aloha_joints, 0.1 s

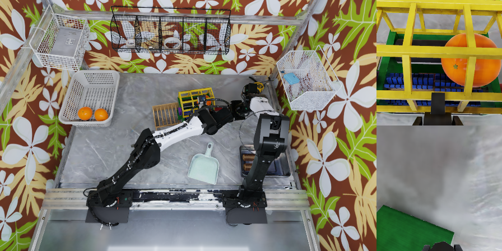R joints -5 114 81 -41 -26 74, 431 -260 59, 27 43 -86, -91 -18 -38, 19. L joints -60 141 134 -61 -50 -63, 381 -105 145, 79 17 -59, 20 -98 -1, 23. Camera -161 -26 981, 49 -2 -87, 0 -100 2
[-1.047, 2.462, 2.336, -1.065, -0.874, -1.100, 0.25, -0.082, 1.994, 1.417, -0.723, -0.460, 1.292, 0.21]

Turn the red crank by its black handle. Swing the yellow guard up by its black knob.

[-1.038, 2.463, 2.321, -1.045, -0.844, -1.089, 0.20, -0.077, 1.985, 1.541, -0.900, -0.454, 1.287, 0.16]
